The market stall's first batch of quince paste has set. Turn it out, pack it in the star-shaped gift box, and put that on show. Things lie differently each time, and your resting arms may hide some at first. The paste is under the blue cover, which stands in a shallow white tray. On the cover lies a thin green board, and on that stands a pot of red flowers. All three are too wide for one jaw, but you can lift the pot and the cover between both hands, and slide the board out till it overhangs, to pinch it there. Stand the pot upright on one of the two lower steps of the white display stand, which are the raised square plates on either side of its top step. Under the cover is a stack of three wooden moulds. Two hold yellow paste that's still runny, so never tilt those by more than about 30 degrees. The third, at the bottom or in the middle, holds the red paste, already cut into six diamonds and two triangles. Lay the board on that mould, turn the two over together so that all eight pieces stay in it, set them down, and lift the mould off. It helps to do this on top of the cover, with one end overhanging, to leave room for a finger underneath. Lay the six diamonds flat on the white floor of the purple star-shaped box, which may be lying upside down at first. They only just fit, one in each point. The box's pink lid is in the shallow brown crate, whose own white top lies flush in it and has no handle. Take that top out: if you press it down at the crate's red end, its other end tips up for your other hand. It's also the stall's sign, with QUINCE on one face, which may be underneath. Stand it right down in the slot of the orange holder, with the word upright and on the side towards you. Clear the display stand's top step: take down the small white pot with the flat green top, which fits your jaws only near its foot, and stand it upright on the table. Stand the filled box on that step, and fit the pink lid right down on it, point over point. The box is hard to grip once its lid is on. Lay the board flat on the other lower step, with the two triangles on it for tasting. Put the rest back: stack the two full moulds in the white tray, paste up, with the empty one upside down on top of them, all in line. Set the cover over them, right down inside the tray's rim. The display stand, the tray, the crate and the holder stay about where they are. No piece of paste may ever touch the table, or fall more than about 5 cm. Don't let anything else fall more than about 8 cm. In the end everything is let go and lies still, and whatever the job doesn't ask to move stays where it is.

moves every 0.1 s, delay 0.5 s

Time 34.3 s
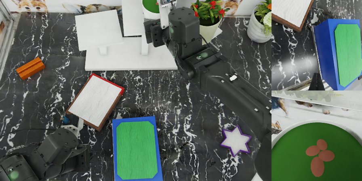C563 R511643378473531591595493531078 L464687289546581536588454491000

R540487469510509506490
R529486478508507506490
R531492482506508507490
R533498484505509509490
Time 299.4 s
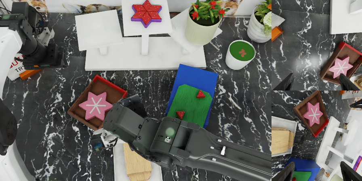C563 R489664311468574559473433569083 L429683357517598514598483504080

R501494509490510531500 L516506487494470504500
R502494510490510530500 L515505487494470504500
R503492510490510530500 L514505487494470504500
R503490511491510531500 L513506486493470504500
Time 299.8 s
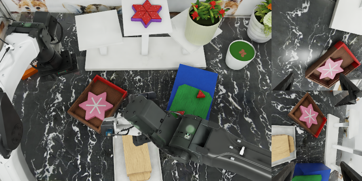C563 R494665313459571558499436577083 L438689351515599506594484530080

R505490511491510531500 L511506486493470504500
R506490511491510531500 L510506486493471504500
R500490508494506524500 L509508486492472504500
R493491504497502517500 L509509487493475503500
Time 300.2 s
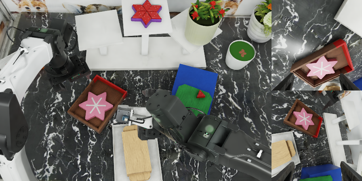C563 R499665316452566558520445581083 L444692347514599502585487551080

R489491501500499512500 L505508489494481504500
R490494500500498508500 L502511491496486504500
R492496500501498507500 L500511495497491504500
R492497500501498506500 L499513496498494503500
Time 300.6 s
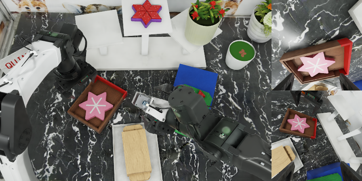C563 R505664319445559559543459580083 L449694343513599498569492572080

R494497501501499505500 L499512498499495503500
R495496502501499504500 L499514497499496503500
R497496502 L499514498498497504500
L499512498499497504500
